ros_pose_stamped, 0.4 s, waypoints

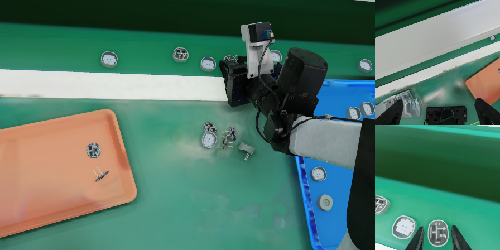R 460 -163 10, 67 47 -58, 57 -82 0, 37. L 189 353 302, 47 -1 -88, 0 -100 1, 94. Camera 0 1 705, 40 -15 -90, 25 -93 26
right_pose: {position: {x: 0.4602, y: -0.1630, z: 0.0096}, orientation: {x: -0.848, y: -0.265, z: -0.438, w: 0.138}}
right_gripper: {position: 0.0370}
left_pose: {position: {x: 0.1892, y: 0.3534, z: 0.3021}, orientation: {x: 0.970, y: 0.000, z: 0.242, w: 0.003}}
left_gripper: {position: 0.0944}

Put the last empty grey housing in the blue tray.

right_pose: {position: {x: 0.4496, y: -0.1682, z: 0.0249}, orientation: {x: -0.857, y: -0.262, z: -0.420, w: 0.140}}
right_gripper: {position: 0.0366}
left_pose: {position: {x: 0.1892, y: 0.3533, z: 0.3022}, orientation: {x: 0.970, y: -0.001, z: 0.242, w: 0.003}}
left_gripper: {position: 0.0946}
